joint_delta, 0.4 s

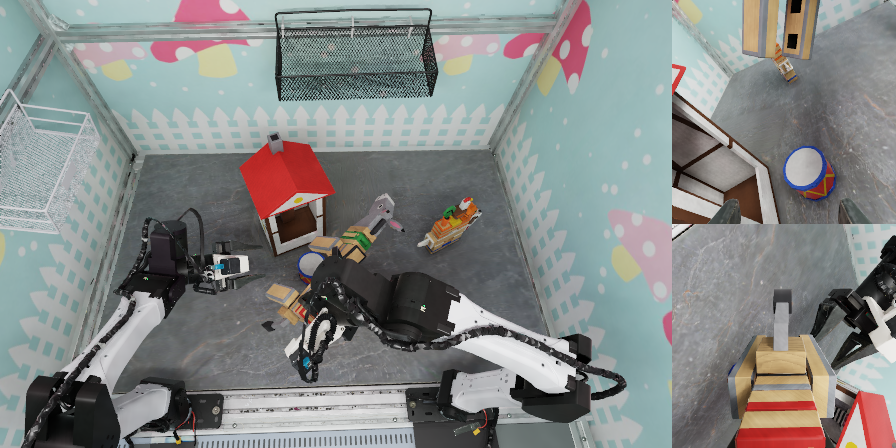R joints 69 75 89 -64 4 -79, 132 0 305, 30 58 -76, 44 62 64, 31. L joints -9 69 41 -9 61 63, 268 116 202, 25 -92 -30, -88 -9 -46, 55. Camera -105 -27 986, 51 -3 -86, -3 -100 2

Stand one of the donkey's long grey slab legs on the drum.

R495563464495389436469 L518606631115487714505
